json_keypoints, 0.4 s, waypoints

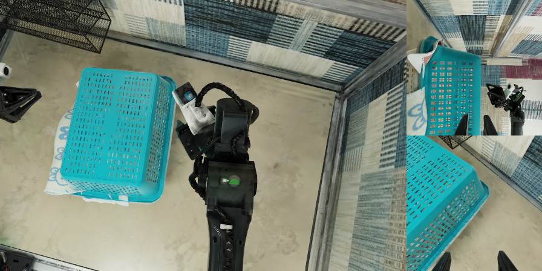R 470 -147 265, 49 56 -67, 74 -67 -2, 49. L 450 251 207, 58 -81 -3, 2 -3 100, 15. Camera 304 -216 866, 22 5 -97, 24 -97 0
{"right": {"points": [411.0, -213.9, 345.7, 444.2, -123.9, 265.9, 494.9, -170.2, 264.3]}, "left": {"points": [380.3, 348.3, 210.4, 450.1, 250.1, 224.3, 449.6, 251.0, 189.1]}}

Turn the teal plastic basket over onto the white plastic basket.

{"right": {"points": [406.0, -216.2, 359.8, 440.9, -122.9, 284.3, 493.2, -169.0, 283.7]}, "left": {"points": [380.6, 348.4, 210.2, 451.0, 250.6, 223.9, 450.5, 251.7, 188.9]}}
